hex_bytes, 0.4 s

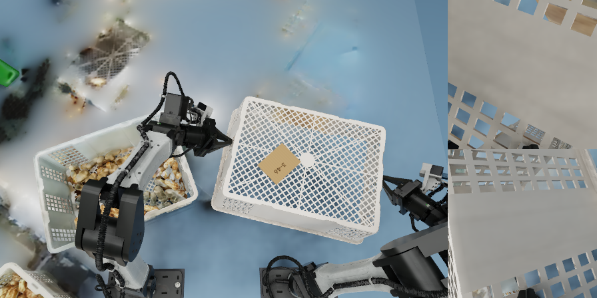R 450 758 205, -43 50 75, 46 84 -29, 0. L 20 743 310, 86 50 8, 48 -85 22, 0. Camera 1059, 1 93 36, 100 -1 0

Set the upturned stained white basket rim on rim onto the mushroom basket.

74964B88183079E7BEFFF7D58BA6457D98A47E3FFF
